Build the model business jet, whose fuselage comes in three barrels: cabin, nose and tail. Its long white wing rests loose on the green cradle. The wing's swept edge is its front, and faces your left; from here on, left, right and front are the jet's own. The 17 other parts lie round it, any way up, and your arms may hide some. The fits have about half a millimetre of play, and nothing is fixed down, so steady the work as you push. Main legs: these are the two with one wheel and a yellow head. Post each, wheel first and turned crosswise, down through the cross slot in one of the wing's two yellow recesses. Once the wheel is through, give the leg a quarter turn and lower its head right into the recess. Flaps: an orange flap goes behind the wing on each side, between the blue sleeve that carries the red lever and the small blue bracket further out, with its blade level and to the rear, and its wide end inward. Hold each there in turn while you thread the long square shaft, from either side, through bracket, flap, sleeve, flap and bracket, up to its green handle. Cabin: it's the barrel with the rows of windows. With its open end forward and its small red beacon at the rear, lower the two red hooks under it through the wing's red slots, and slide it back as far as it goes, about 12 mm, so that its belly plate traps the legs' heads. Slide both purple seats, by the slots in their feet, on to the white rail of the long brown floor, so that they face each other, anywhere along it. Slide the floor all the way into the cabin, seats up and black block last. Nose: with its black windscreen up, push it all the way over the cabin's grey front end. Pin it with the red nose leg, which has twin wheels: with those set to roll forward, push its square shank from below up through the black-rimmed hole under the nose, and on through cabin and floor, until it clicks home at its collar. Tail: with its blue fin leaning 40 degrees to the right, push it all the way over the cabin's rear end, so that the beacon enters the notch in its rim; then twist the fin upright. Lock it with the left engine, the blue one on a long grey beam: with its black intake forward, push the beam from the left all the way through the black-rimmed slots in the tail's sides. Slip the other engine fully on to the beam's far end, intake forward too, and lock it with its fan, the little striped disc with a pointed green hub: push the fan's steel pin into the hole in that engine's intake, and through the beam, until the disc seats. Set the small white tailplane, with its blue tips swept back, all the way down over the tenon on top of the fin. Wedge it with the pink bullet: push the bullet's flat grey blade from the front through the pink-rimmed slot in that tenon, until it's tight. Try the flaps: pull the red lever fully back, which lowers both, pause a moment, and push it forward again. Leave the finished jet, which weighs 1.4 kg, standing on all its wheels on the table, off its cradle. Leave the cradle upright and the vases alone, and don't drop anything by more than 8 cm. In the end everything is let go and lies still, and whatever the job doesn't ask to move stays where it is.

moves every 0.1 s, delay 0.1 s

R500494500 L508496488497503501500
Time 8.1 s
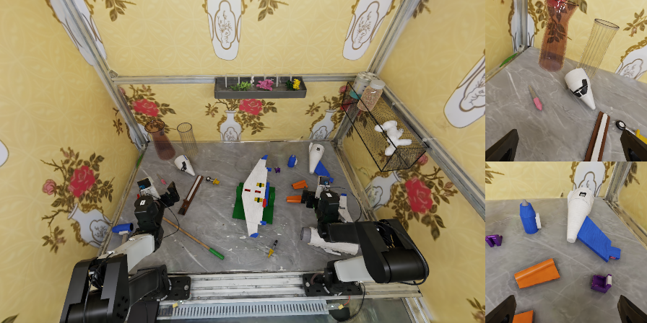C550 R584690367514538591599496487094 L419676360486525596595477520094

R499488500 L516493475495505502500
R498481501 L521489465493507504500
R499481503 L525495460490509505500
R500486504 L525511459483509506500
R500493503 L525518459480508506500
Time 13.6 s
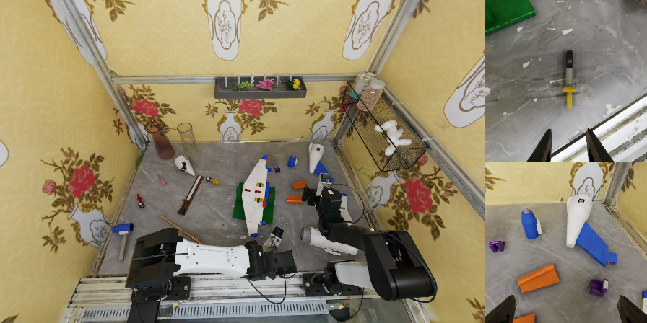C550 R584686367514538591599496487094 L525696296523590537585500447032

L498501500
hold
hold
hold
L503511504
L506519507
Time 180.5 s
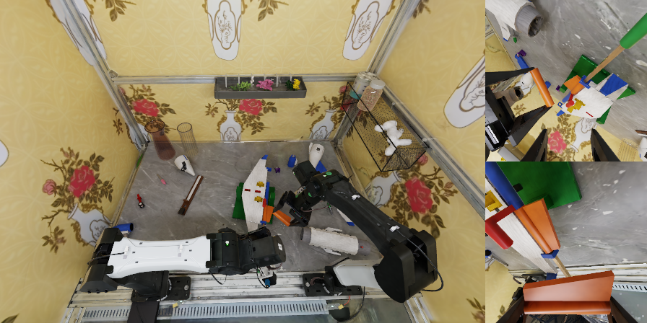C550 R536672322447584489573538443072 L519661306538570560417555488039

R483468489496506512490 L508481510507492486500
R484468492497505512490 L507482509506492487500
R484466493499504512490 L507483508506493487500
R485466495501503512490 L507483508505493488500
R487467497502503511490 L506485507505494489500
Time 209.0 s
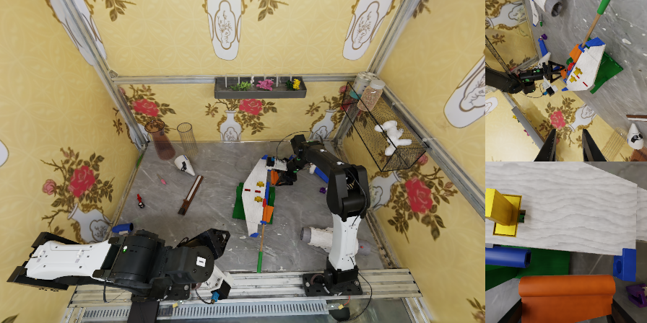C550 R541691380449586504507499600070 L490637295554561558429570492024

R500498504
R501498505
R501499506
R501500505
R502502504
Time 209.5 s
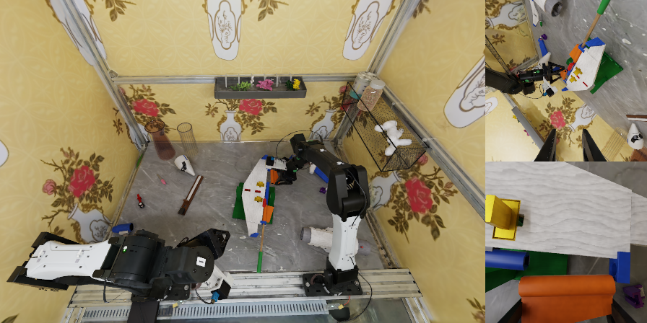C550 R541690381449586505507498600070 L490637295554561558429570492024

R500503503499502500500
R497504502499503500500
R496504501499504500500
R496504501499505500500
R496504500499506500500
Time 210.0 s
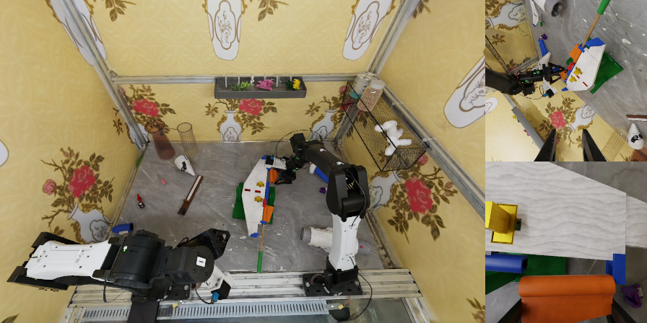C550 R540690381448585506509499600070 L490637295554561558429570492024

R497503500499506500500
R499501500500505499500
R500500501500503499500
hold
R501501500
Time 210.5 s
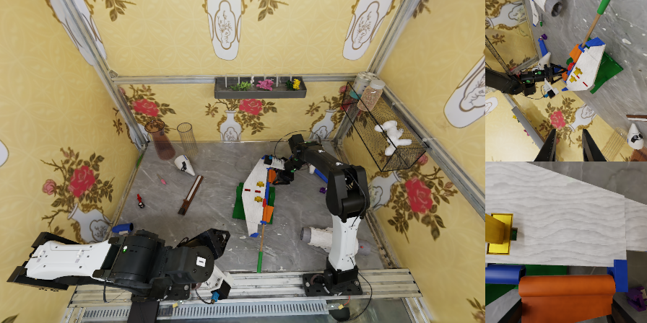C550 R539691381448585507513500599070 L490637295554561558429570492024

R501502500
R502501500
R502501500
R502501500
hold
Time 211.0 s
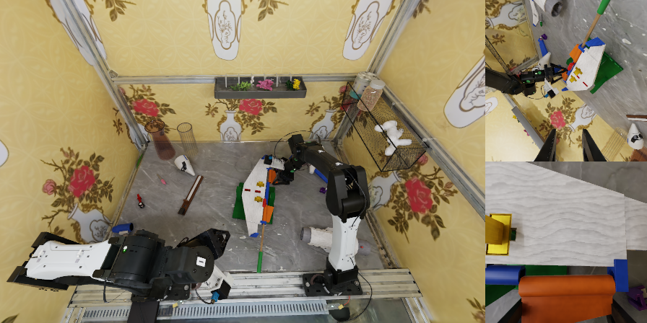C550 R539691381449586507514500599070 L490637295554561558429570492024

hold
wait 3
R498500500500501500500
R496500500500502500500
R494500500500503500500
R493499501500503501500
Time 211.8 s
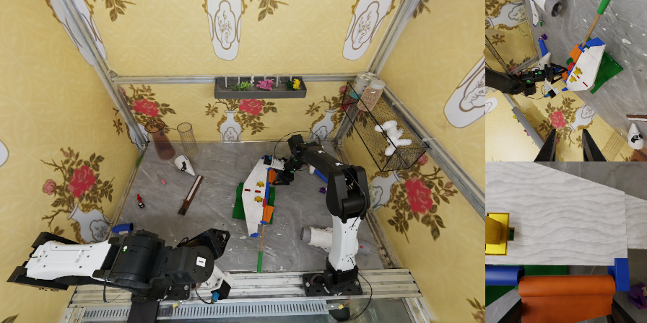C550 R538691381450586508516500599070 L490637295554561558429570492024

R494499501
R497499500
hold
hold
hold
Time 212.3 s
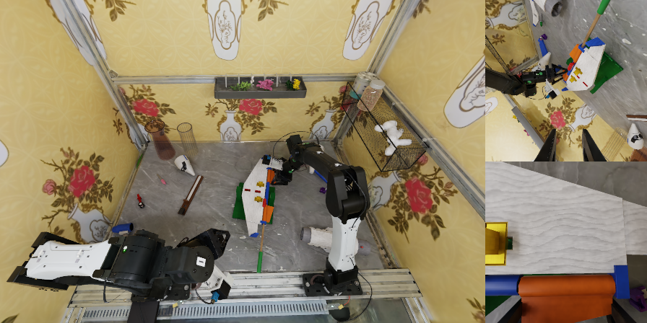C550 R537691381449586509518500598070 L490637295554561558429570492024

R499499500500500500500
R499499500501500499500
hold
hold
hold
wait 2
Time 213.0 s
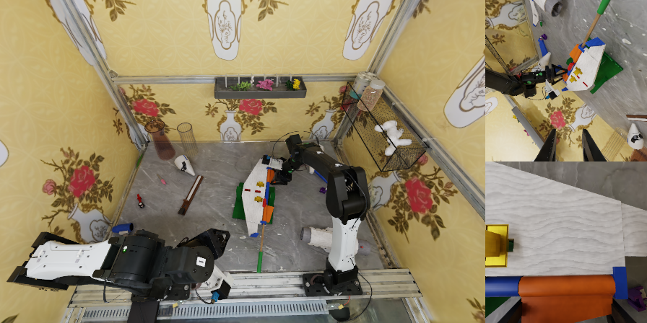C550 R537691381450586510518499598070 L490637295554561558429570492024

L505508496494494500475
L510515492488489499475
L513522490482484499491
L513530489479481500500
L511532489477480499500
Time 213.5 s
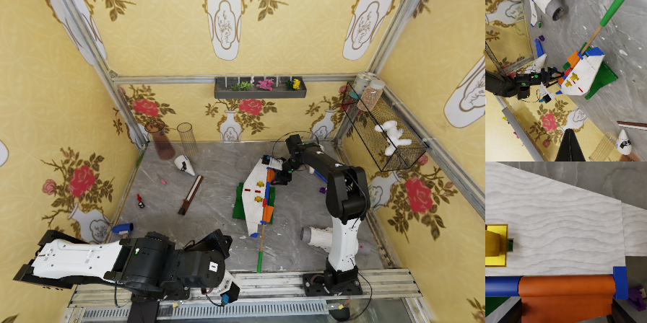C550 R537691381450586510518498598070 L496641293548568556431569476000

L509532488476479498500
L509531487476478497500
L510534486476478497500
L510537485476479498500
L510538485476479498500
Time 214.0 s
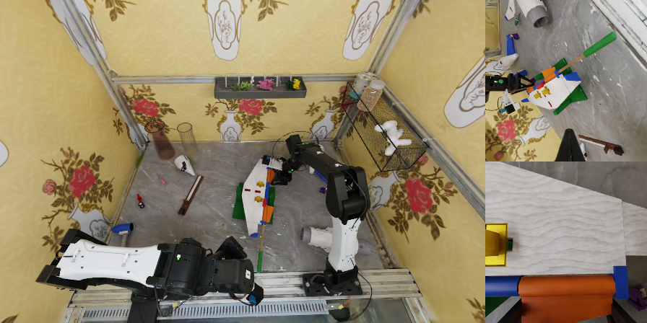C550 R537691381450586510518498598070 L502653288539579547443561445000

L512541485475479498500
L512544486475478498500
L512548486475478499500
L512549485475478499500
L513550485476478499500
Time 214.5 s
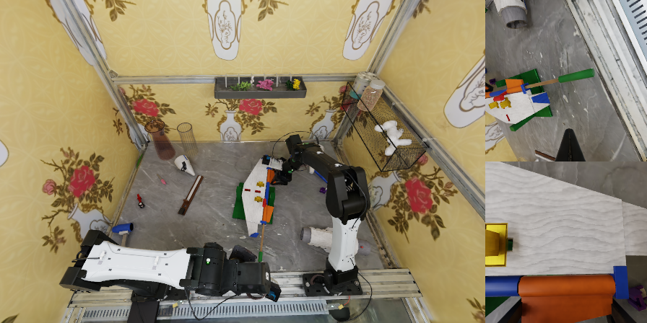C550 R537691381450586510518498598070 L508667283532589533461544419000

L513550485476478499500
L509538489481483499500
L509537491482484499500
L510539491482484498500
L506535493486487500500
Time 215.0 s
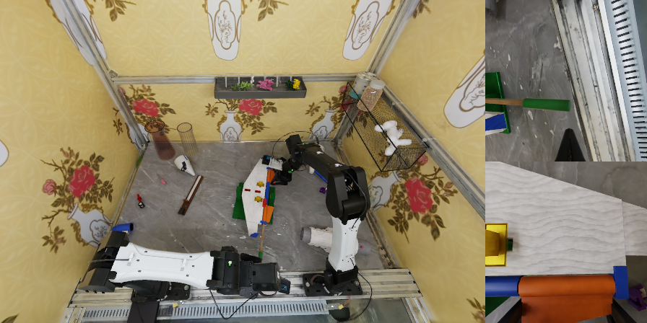C550 R537691381450586510518498598070 L514681279531593519481526405000

L502530496490492502500
L501520499493495501500
L500518502495496501500
L497521504497497503500
L495519503497498504500
